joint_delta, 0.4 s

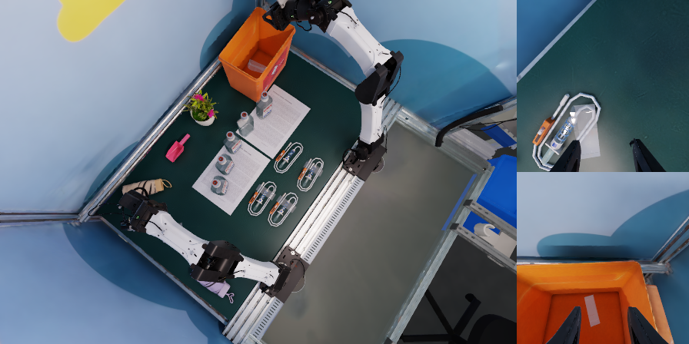R joints -12 123 130 -41 -10 -7, 589 -399 298, 83 0 -56, 1 -100 0, 40. L joints 8 137 125 -69 -20 -43, 487 428 81, 10 36 -93, 79 -59 -14, 49. Camera 211 167 941, 11 -14 -98, -80 -60 0

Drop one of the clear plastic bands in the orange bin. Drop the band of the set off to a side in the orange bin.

R500500500500500500501 L518567595402480481501
